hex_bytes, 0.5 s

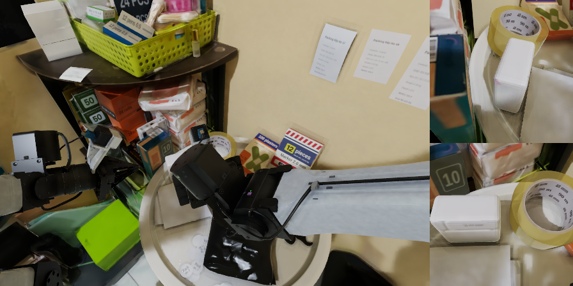R -27 420 299, -26 59 76, 94 -2 33, 95. L -198 440 326, 74 42 52, 60 -6 -80, 0. Camera 534, 0 73 68, 100 1 0

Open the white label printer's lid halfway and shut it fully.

7E27668A38228027EF0007BD81A84B7B4843852FFF
